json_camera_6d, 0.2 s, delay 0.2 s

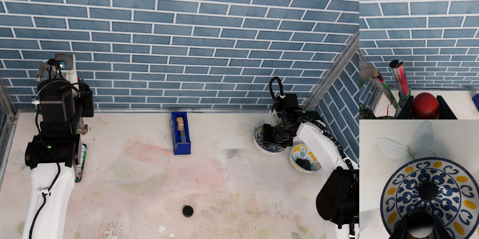R 321 79 1071, -10 32 94, 99 15 5, 33. L -252 -85 710, -13 -62 77, 98 1 18, 32. Camera 888, 14 -62 -77
{"right": {"position": [0.321, 0.079, 1.071], "rotation": [0.127, -0.934, 0.334, 0.987, 0.153, 0.053], "gripper": 0.033}, "left": {"position": [-0.252, -0.085, 0.710], "rotation": [0.120, -0.784, -0.609, 0.984, 0.012, 0.178], "gripper": 0.032}}

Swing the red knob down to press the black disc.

{"right": {"position": [0.320, 0.082, 1.085], "rotation": [0.147, -0.935, 0.322, 0.985, 0.170, 0.044], "gripper": 0.045}, "left": {"position": [-0.250, -0.014, 0.690], "rotation": [0.114, -0.839, -0.532, 0.987, 0.033, 0.158], "gripper": 0.020}}
